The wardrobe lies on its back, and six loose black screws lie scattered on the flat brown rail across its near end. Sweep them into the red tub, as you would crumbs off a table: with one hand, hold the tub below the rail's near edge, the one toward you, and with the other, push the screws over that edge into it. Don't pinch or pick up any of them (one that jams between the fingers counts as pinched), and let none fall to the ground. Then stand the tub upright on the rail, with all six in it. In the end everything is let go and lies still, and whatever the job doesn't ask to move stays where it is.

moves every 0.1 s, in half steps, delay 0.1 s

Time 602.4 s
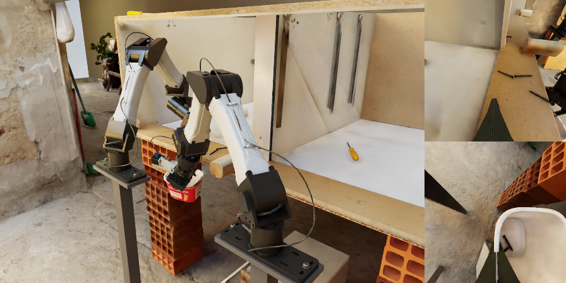C519 R469632500466579551543465583003 L501592538573545448443498418000

R526472495504522512498 L516560485486500495500
R518470501504514509498 L504560482487498500500
R508466504506508508498 L499550483487498500500
R506464505506506505498 L505516476493500498500
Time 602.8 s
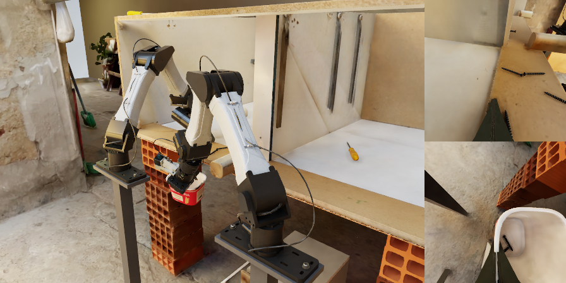C519 R470633498467578553550467580003 L504600538575539447443497418000

R506464505506504505498 L503504468500502500500
R508464504506504505498 L500506450501504504500
R508464504506504505498 L495504438500508507500
R505470506505504504498 L492506433500508510500
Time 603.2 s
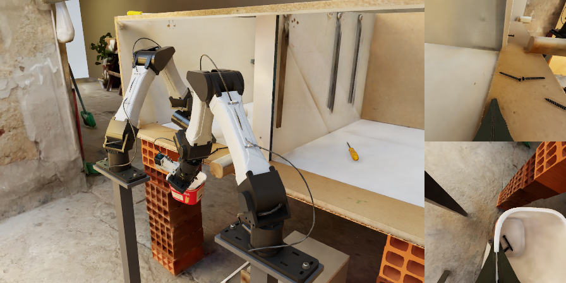C519 R471630498466577555551466579003 L505600532576536445442498418000

R504482505 L490508437502508509500
R503498498 L485508438502508509500
R503504498 L484508439503508508500
R503504498 L479508440505508506500
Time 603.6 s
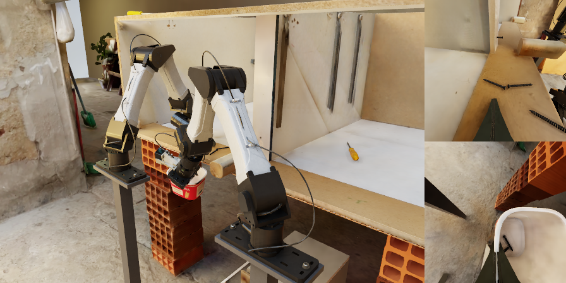C519 R471628499466576556552466578003 L504600523574536443439498421000

L477508440506510505500
L473510442508510504500
L473510445508510504500
L470510445508508504500
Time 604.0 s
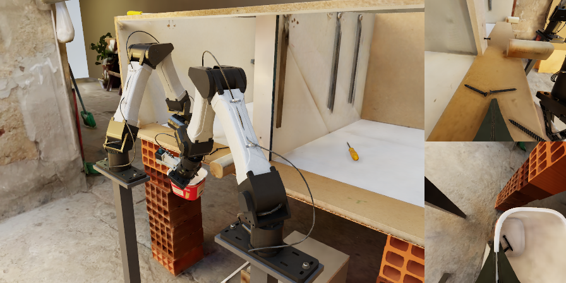C519 R471628499466576556552466578003 L501600515572536440436498423000

L469508446508508504500
L460514445509510508500
L456518446511512511500
L454520452512510509500
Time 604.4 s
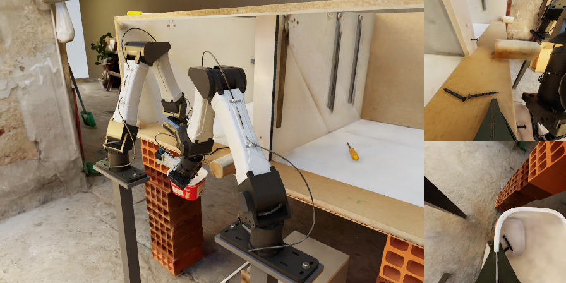C519 R471628499466576556552466578003 L497600508570536439435499424000

L452518456512508509500
L455516461509506508500
L459516463509506511500
L478494491512504509500
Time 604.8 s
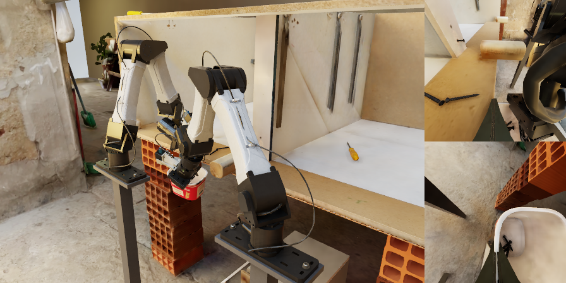C519 R471628499466576556552466578003 L492600501569536437433500426000

L495472514513502507500
L508442527504490505500
L521416537494478502500
L522438541480460507500
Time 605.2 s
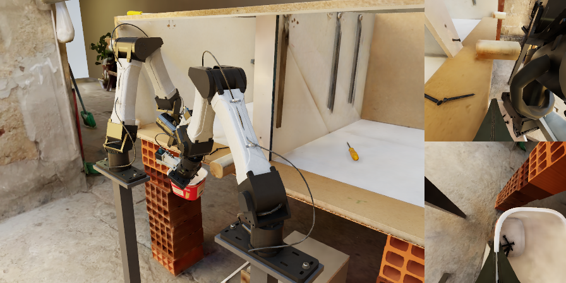C519 R471628499466576556552466578003 L491595502567541438433497426000

L524470547470444513500
L533494563471436515500
L541500570471434515500
L539488564482450506500
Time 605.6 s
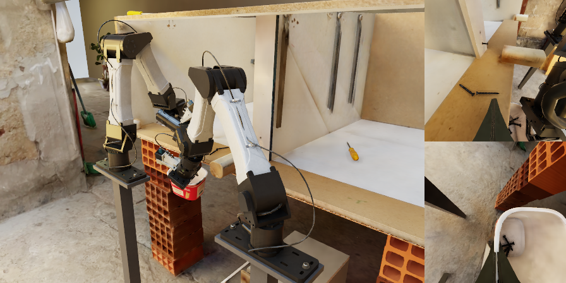C519 R471628499466576556552466578003 L499593515583540461456503410000

L528480549493468500500
L515484523496482501500
L506488508497490500500
L502492499
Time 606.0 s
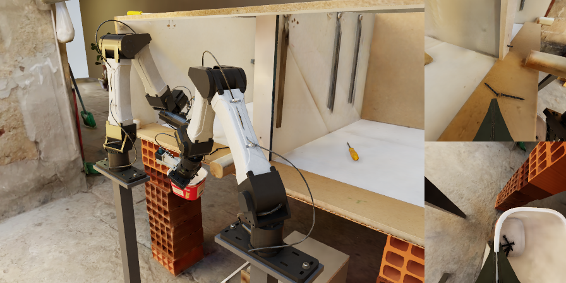C519 R471628499466576556552466578003 L502592522587540471468501405000

L499490496
L499490496
L500488497
L502490496
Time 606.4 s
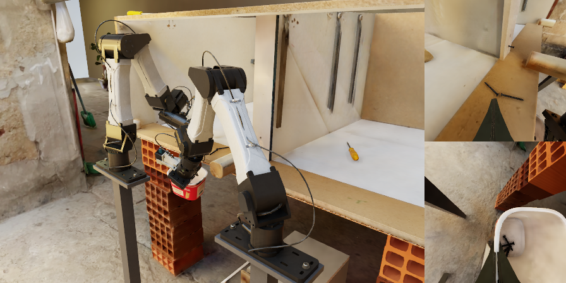C519 R471628499466576556552466578003 L502591522587540472470499405000

L502494499
hold
hold
hold
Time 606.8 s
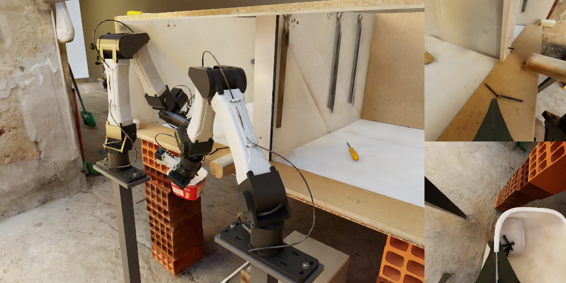C519 R471628499466576556552466578003 L502591521588539472470500405000

R498502491498504497498 L509506511495488506500
R499502483494506495498 L517512522490476513500
R507498477492512493498 L539526531485460517500
R516490475491518492498 L553538540483448518500
R519476473491524492498 L551546531482452516500
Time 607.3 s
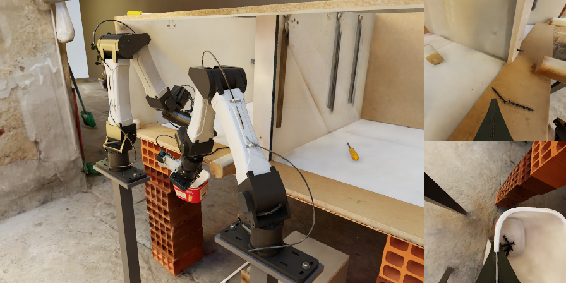C519 R475630496473580554555467577003 L510589526591539485482505402000

R523468470493528490498 L541560527481460517500
R520466470494526492498 L522574516487474515500
R518468474495522496498 L510584510491484512500
R517474487497518500498 L498582501493492508500
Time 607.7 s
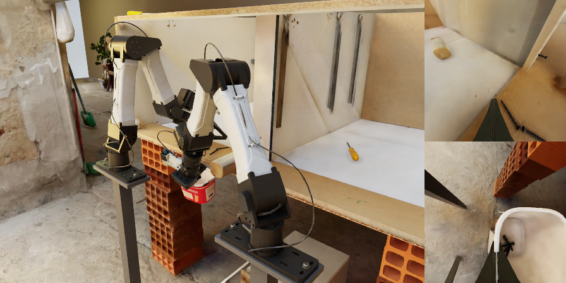C519 R480626491484584552562468571003 L516596528591542496495501400000

R519478495500514503498 L494572495493498508500
R513486497501510502498 L509534488501516502500
R505490496 L523508480506530498500
R503492500 L524506462508544497500
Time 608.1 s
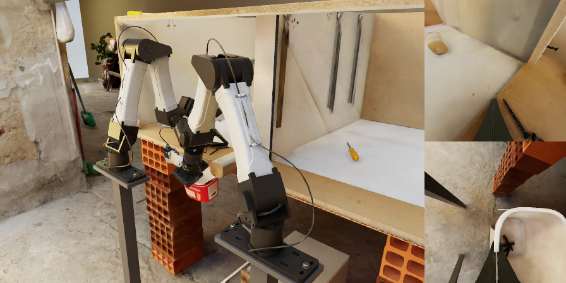C519 R482624490486584552565468569003 L517600527591541493491501400000

R501490502 L520506447508554494500
R500490500 L511506439510558493500
R500490500 L504506439508558491500
R500492500 L495506441510556490500
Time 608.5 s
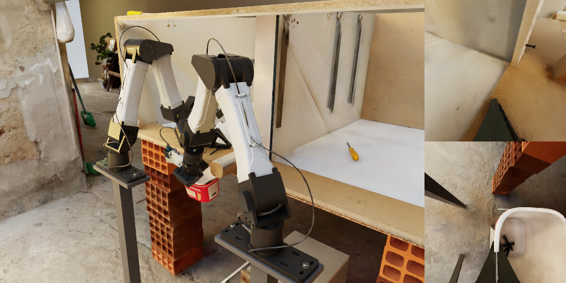C519 R482624490486584553566468568003 L519600519586541471467502406000

L489506446510552490500
L484506449511548489500
L480506455513546487500
L475508464515540486500
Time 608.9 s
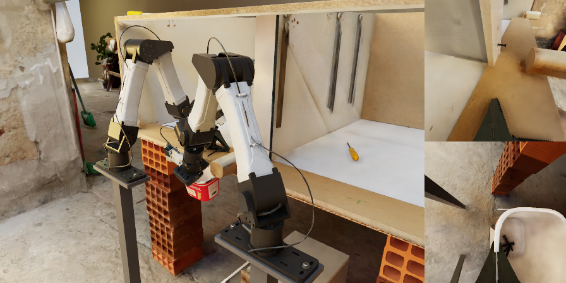C519 R482623490487584553567468567003 L515600510577541451446500416000

L472508473515536483500
L470510477513534485500
L470510477512534486500
L465516481516532488500
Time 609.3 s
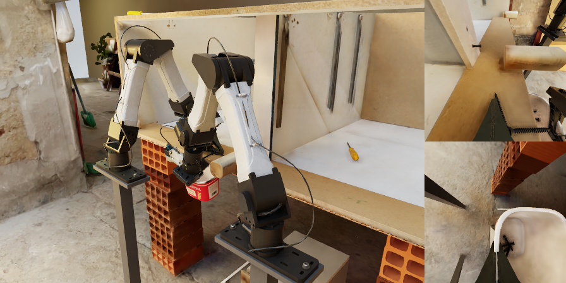C519 R482623490487584553567468567003 L510600503567540437431501427000

L461524485520532490500
L458524484517530492500
L458524484514530492500
L463524485509524496500
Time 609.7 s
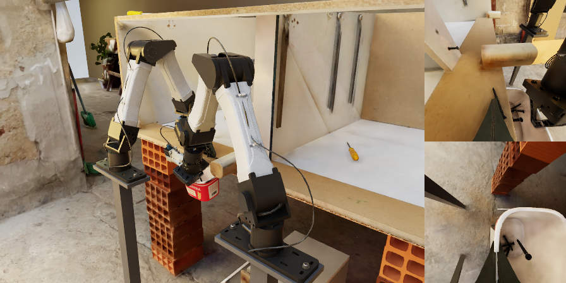C519 R482623490487584553567468567003 L502600498557541428421502439000

L469524489507520500500
L482502499507512500500
L490478507509506498500
L495452519507498500500
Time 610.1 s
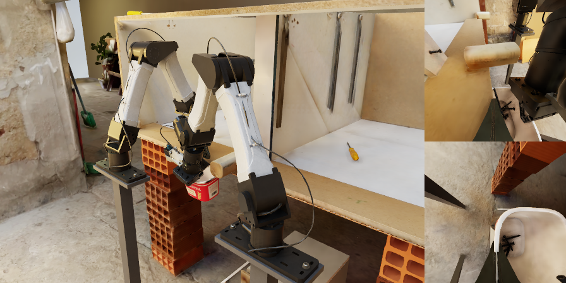C519 R482623490487584553567468567003 L498600495551541424416501445000

L497426530506492501500
L491432560507478500500
L482452585507466500500
L462466615505454504500
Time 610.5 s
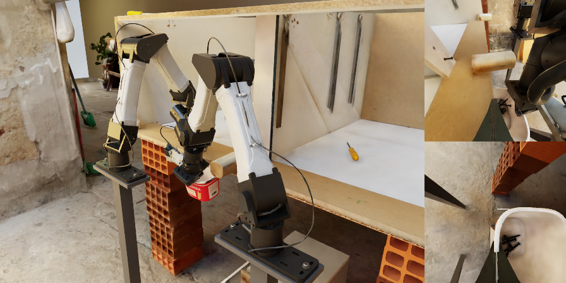C519 R482623490487584553567468567003 L496590501557544431422503438000

L450468632504446505500
L443474642505448504500
L437480641502452503500
L440482629501456502500
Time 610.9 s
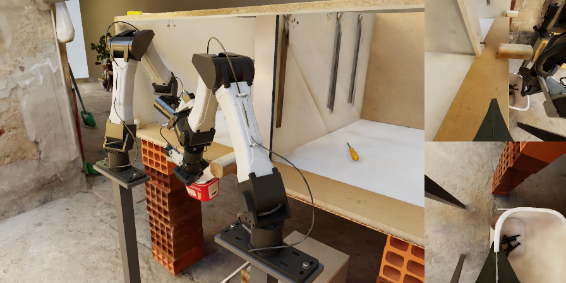C519 R482623490487584553567468567003 L487586523574547452445502417000

L442486618498458501500
L457494576494472502500
L471500545492482503500
L487506520491490502500
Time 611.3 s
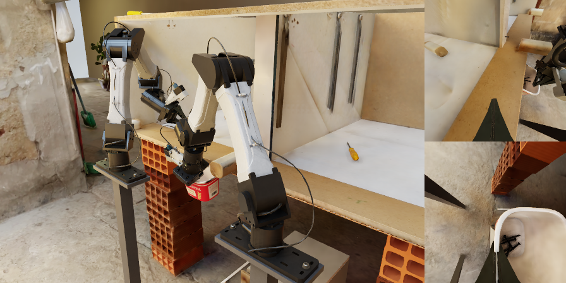C519 R482623490487584553567468567003 L480583537581548466460504409000

L493506513493494500500
L494506512493496500500
L494506512494496499500
L494506512494496499500
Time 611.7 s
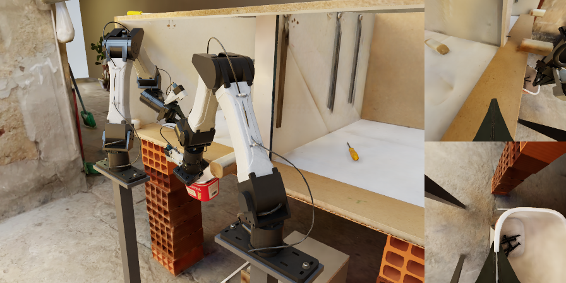C519 R482623490487584553567468567003 L479583537581548467461502408000

L494504512494496499500
L497502510
L499500506
hold
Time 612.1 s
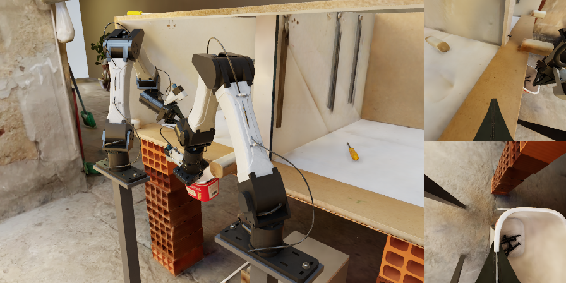C519 R482623490487584553567468567003 L479584539582547467462500407000

hold
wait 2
R483500488 L501498502500500500540
R466502476501500502498 L501498502500500500540
R450498455 L500498500500500500540
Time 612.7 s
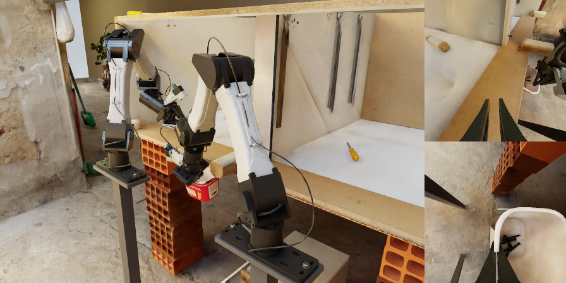C519 R481623489487584553566468568003 L479584539582547467463500407039

R437496440500502503498 L502500499500500500540
R436448469503502508498 L502500499500500500540
R441402502509502511498 L502500499500500500524
R464358522508504517498 L500500500500500500509
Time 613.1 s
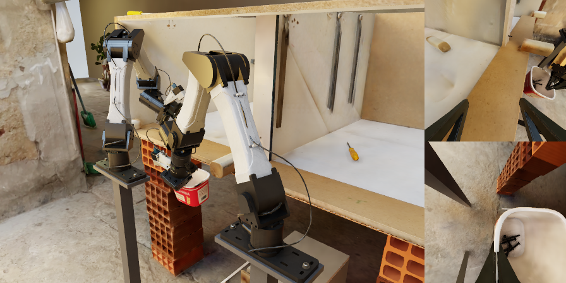C519 R473620479486586549564470571003 L479584539582547467463500407090

R470330533507502520498
R479320531505498519498
R483326531505492516498
R508358547505492516498
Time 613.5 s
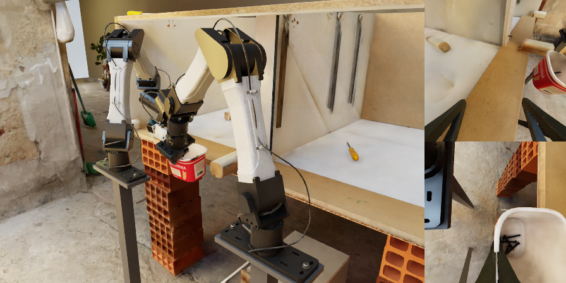C519 R471596481483585549565472571003 L479584539582547467463500407092

R528384559504490515498
R559438583497490512498
R577478597494488509498
R586506606493490508498
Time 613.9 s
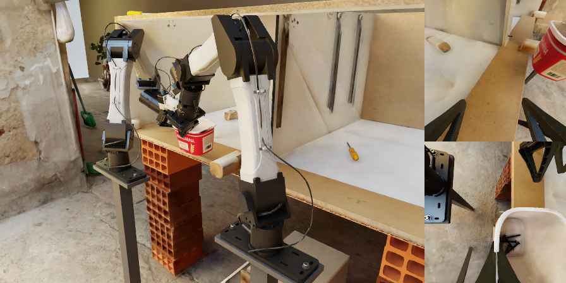C519 R482577492478584550567476570003 L479584539582547467463500407092

R588532599489492506498
R565538579494496505498
R545532566501500504498
R520548530498500504498
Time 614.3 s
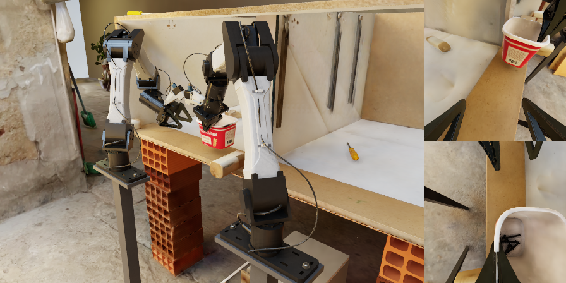C519 R498581504480586547570479569003 L479584539582547467463500407092

R506564505494498502498
R501562494490498503498
R501558492488498501498
R500538503492498503498
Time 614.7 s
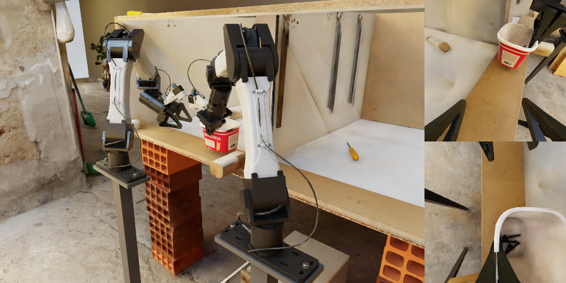C519 R499584504480586548570479568003 L479584539582547467463500407092

R500538503492498503498
R500536503492498503498
R500538503492498503498
R500532503494498502498
R498520501
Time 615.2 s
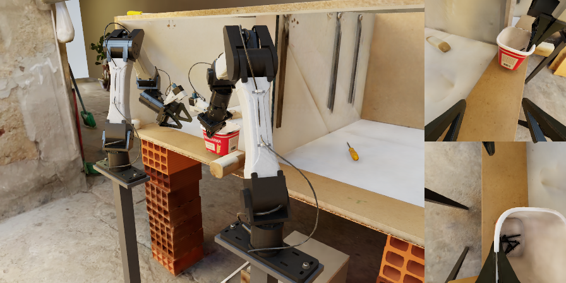C519 R499588505479587545570481569003 L479584539582547467463500407092

R497506500
hold
hold
hold
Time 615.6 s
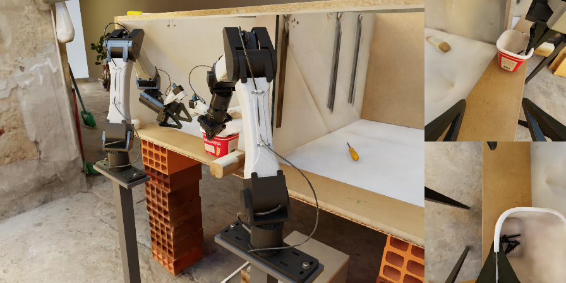C519 R499589505478587545570482570003 L479584539582547467463500407092

R500502500499500498533
R500502500499500498533
R488454507507500502540
R477406513514502505540
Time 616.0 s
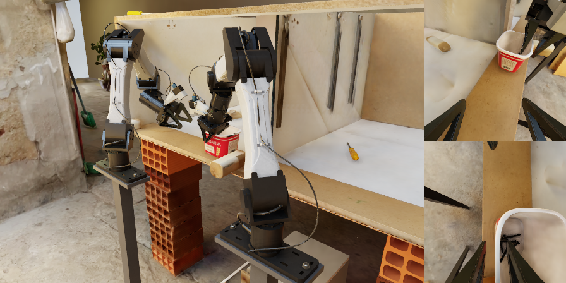C519 R499589504478587544569482570045 L479584539582547467463500407092

R479374509515504503540
R486346508518508501527
R473358481513506500512
R458374462508504501500
